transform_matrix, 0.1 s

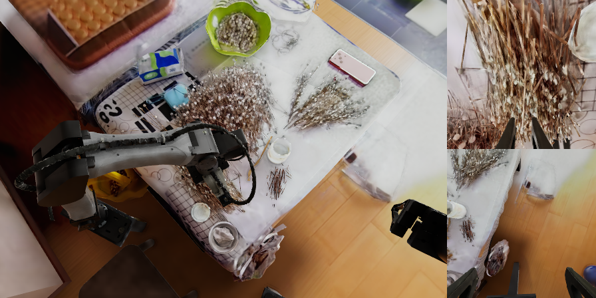R 280 -361 311, 47 -2 -88, -3 -100 1, 93. L 250 66 57, 2 -1 -100, -81 58 -2, 19. Camera 95 -54 786, 31 15 -94, 43 -90 0
right matrix: 0.882 -0.029 0.471 0.280 -0.022 -1.000 -0.021 -0.361 0.472 0.009 -0.882 0.311; gripper: 0.093
left matrix: -0.583 -0.812 0.023 0.250 -0.813 0.582 -0.011 0.066 -0.004 -0.025 -1.000 0.057; gripper: 0.019

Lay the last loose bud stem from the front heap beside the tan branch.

right matrix: 0.882 -0.029 0.471 0.280 -0.022 -1.000 -0.021 -0.361 0.471 0.008 -0.882 0.311
left matrix: -0.598 -0.801 0.034 0.251 -0.802 0.597 -0.025 0.060 -0.001 -0.042 -0.999 0.059
